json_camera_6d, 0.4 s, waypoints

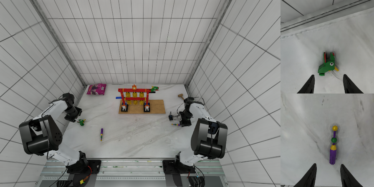R 319 232 764, 0 66 75, 8 -75 66, 41. L -500 195 780, -19 58 79, 27 -74 61, 51. Camera 794, -1 -64 -77
{"right": {"position": [0.319, 0.232, 0.764], "rotation": [-0.997, -0.059, 0.055, 0.081, -0.745, 0.662], "gripper": 0.041}, "left": {"position": [-0.500, 0.195, 0.780], "rotation": [-0.945, -0.328, 0.016, 0.268, -0.743, 0.613], "gripper": 0.051}}

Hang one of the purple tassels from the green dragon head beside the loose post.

{"right": {"position": [0.321, 0.253, 0.802], "rotation": [-0.996, -0.065, 0.061, 0.089, -0.770, 0.631], "gripper": 0.042}, "left": {"position": [-0.500, 0.195, 0.780], "rotation": [-0.945, -0.328, 0.017, 0.268, -0.743, 0.613], "gripper": 0.051}}
